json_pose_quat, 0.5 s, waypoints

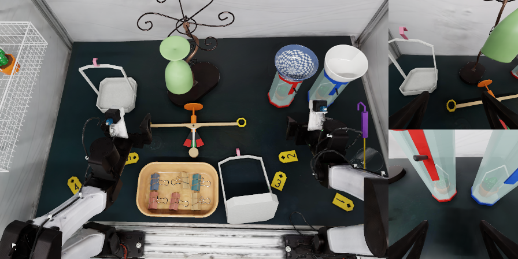R 385 -293 64, 86 9 -50, 8 -100 -4, 88. L 357 239 153, 96 -18 -20, -16 -98 10, 88. Camera 9 0 876, 39 7 -92, 2 -100 -7
{"right": {"position": [0.385, -0.293, 0.064], "rotation": [0.036, -0.864, -0.026, -0.501], "gripper": 0.088}, "left": {"position": [0.357, 0.239, 0.153], "rotation": [0.088, 0.776, -0.033, 0.624], "gripper": 0.088}}

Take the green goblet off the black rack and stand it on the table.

{"left": {"position": [0.357, 0.169, 0.200], "rotation": [0.120, 0.675, -0.088, 0.722]}}
